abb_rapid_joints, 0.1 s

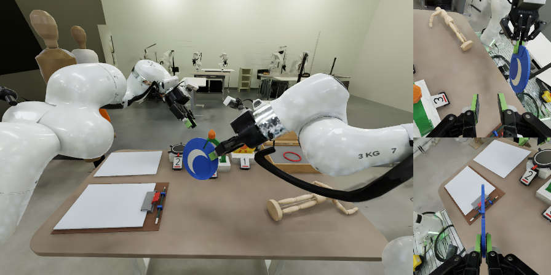R joints 94 -47 -51 -149 -30 157 18, 345 -19 265, 21 71 -68, 78 -53 -31, 6. L joints -18 41 12 -50 -58 59 84, 534 70 285, -64 -54 -54, -77 45 46, 30. Camera -87 5 555, 89 0 -46, 1 -100 1
T_ROB_R: MoveAbsJ [94.2,-47.4,-50.7,-148.9,-30.1,156.8,17.5], vmax, fine, tool0;
T_ROB_R: g_MoveTo 5.9;
T_ROB_L: MoveAbsJ [-18.2,40.8,11.9,-50.4,-57.6,58.7,83.9], vmax, fine, tool0;
T_ROB_L: g_MoveTo 30.1;

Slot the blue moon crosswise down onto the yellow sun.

T_ROB_R: MoveAbsJ [97.1,-47.0,-52.9,-143.6,-21.2,151.6,25.2], vmax, fine, tool0;
T_ROB_R: g_MoveTo 0.0;
T_ROB_L: MoveAbsJ [-18.2,40.5,11.9,-50.7,-57.6,58.8,83.8], vmax, fine, tool0;
T_ROB_L: g_MoveTo 30.2;
